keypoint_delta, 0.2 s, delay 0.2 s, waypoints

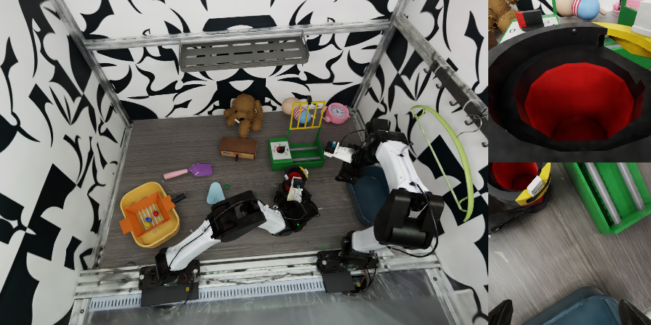R 339 776 490, -26 93 27, 43 -14 89, 86. L 175 915 485, 9 30 95, 99 6 -11, 85. Camera 940, -2 83 56, 100 2 0

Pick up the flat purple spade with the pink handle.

R501500500499500499497500500 L501478470507489502498499502
